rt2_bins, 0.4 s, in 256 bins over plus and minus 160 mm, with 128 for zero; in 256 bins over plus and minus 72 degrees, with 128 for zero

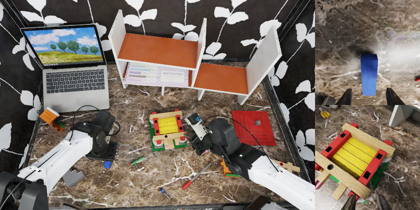R 285 -96 123, 58 50 -64, 64 -77 -1, 31. L 227 231 49, 0 0 -100, -13 -99 0, 47. Camera 22 40 818, 49 -2 -87, -3 -100 1

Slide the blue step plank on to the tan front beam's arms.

0 128 128 128 128 128 128 173 127 129 113 128 128 128 151
